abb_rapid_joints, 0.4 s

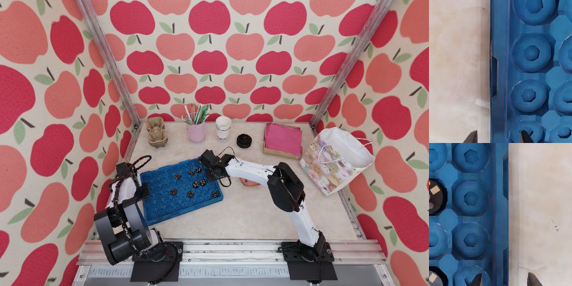R joints 53 128 100 -43 14 31, 339 74 36, 38 11 -92, 33 -94 2, 33. L joints 28 77 40 -41 2 7, 221 417 41, 22 8 -97, 34 -94 0, 33. Camera -128 80 875, 63 0 -78, 0 -100 0
T_ROB_R: MoveAbsJ [53.0,128.0,100.1,-42.7,13.7,31.1], vmax, fine, tool0;
T_ROB_R: g_MoveTo 33.5;
T_ROB_L: MoveAbsJ [28.1,77.2,40.5,-40.5,2.5,7.2], vmax, fine, tool0;
T_ROB_L: g_MoveTo 33.3;

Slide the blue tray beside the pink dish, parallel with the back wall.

T_ROB_R: MoveAbsJ [53.1,129.2,98.9,-38.9,14.3,31.0], vmax, fine, tool0;
T_ROB_R: g_MoveTo 29.7;
T_ROB_L: MoveAbsJ [28.0,79.3,39.3,-36.9,2.4,7.1], vmax, fine, tool0;
T_ROB_L: g_MoveTo 29.8;
